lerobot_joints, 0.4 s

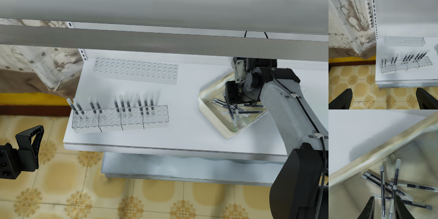R joints 0 123 100 -44 -4 -8, 510 -217 80, 40 7 -91, 16 -99 0, 30. L joints 19 50 65 -49 16 11, 267 271 310, 84 -1 -54, -2 -100 0, 92. Camera 120 -18 711, 46 3 -89, 6 -100 0
{"right_j1.pos": 0.4, "right_j2.pos": 123.0, "right_j3.pos": 100.2, "right_j4.pos": -43.6, "right_j5.pos": -3.8, "right_j6.pos": -8.3, "right_grip.pos": 33, "left_j1.pos": 18.8, "left_j2.pos": 50.2, "left_j3.pos": 64.8, "left_j4.pos": -49.1, "left_j5.pos": 16.4, "left_j6.pos": 11.1, "left_grip.pos": 100}

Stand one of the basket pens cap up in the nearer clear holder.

{"right_j1.pos": 1.5, "right_j2.pos": 130.6, "right_j3.pos": 101.9, "right_j4.pos": -37.5, "right_j5.pos": -3.7, "right_j6.pos": -8.0, "right_grip.pos": 33, "left_j1.pos": 18.8, "left_j2.pos": 50.2, "left_j3.pos": 64.8, "left_j4.pos": -49.1, "left_j5.pos": 16.4, "left_j6.pos": 11.1, "left_grip.pos": 100}
